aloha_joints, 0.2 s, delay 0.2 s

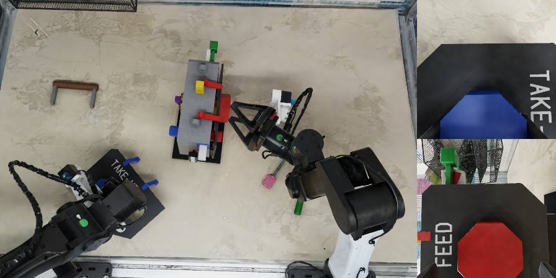R joints 17 115 31 85 -39 90, 370 -73 130, 54 84 0, 0 0 -100, 93. L joints -48 60 30 -46 -30 -88, 187 223 76, 51 17 -84, 64 -73 24, 62. Camera 33 -11 1002, 30 0 -95, 3 -100 1
[-0.829, 1.041, 0.532, -0.803, -0.519, -1.541, 0.66, 0.302, 2.016, 0.549, 1.484, -0.689, 1.575, 0.99]

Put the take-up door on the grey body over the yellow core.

[-0.829, 1.033, 0.561, -0.846, -0.520, -1.549, 0.22, 0.302, 2.016, 0.549, 1.484, -0.689, 1.575, 1.00]
